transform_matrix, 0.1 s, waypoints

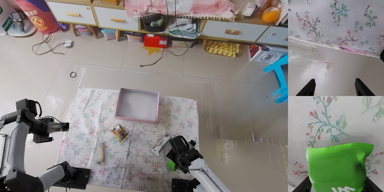R 124 -235 11, 1 1 -100, -60 -80 -1, 76. L 180 410 124, -1 0 -100, -97 -24 0, 62. Camera 70 -48 920, 41 3 -91, 10 -99 2
right matrix: 0.797 -0.604 0.012 0.124 -0.604 -0.797 0.007 -0.235 0.005 -0.013 -1.000 0.011; gripper: 0.076
left matrix: 0.242 -0.970 -0.005 0.180 -0.970 -0.242 0.005 0.410 -0.006 0.004 -1.000 0.124; gripper: 0.062

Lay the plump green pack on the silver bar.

right matrix: 0.798 -0.603 0.004 0.124 -0.603 -0.798 -0.001 -0.235 0.004 -0.002 -1.000 0.011; gripper: 0.052
left matrix: 0.237 -0.972 -0.011 0.180 -0.972 -0.237 0.004 0.409 -0.006 0.010 -1.000 0.124
